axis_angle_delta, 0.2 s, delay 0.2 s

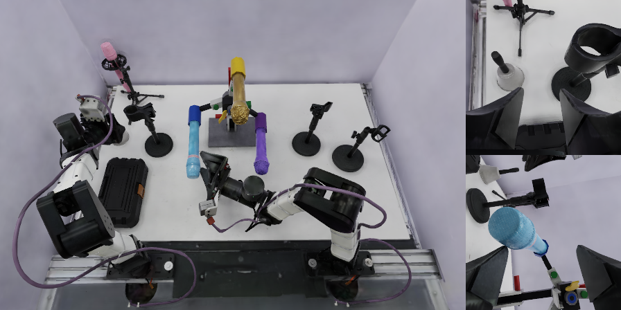R 262 110 192, 41 91 9, 5 -13 99, 88. L 414 411 184, 91 -16 -39, -13 -99 10, 50. Camera -157 12 948, 51 1 -86, -1 -100 -1

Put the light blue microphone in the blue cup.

right gripper: 8.8
left position: 2.3 4.3 -2.6; rotation: 0.48 -0.34 0.81 8.8; gripper: 5.0
